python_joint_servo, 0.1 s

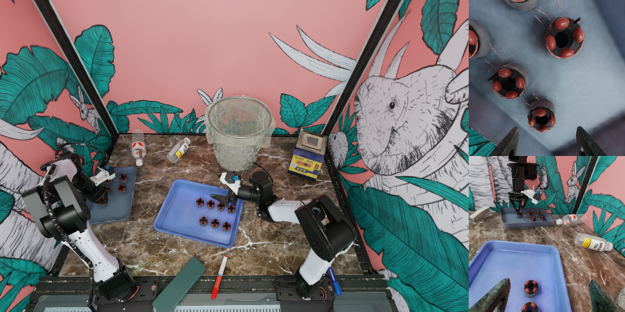R joints 32 98 40 47 -40 -16, 322 10 168, 32 93 -15, 94 -30 14, 80. L joints 29 114 87 -61 5 62, 329 500 57, 7 -6 -100, -49 -87 2, 54. Camera -125 -23 900, 63 -4 -77, -1 -100 4
right.servo_j([0.554, 1.706, 0.698, 0.817, -0.697, -0.275])
right.gripper.move(0.080)
left.servo_j([0.503, 1.998, 1.514, -1.057, 0.088, 1.087])
left.gripper.move(0.054)

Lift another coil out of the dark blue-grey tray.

right.servo_j([0.554, 1.706, 0.698, 0.815, -0.697, -0.275])
left.servo_j([0.522, 2.011, 1.544, -1.074, 0.088, 1.090])
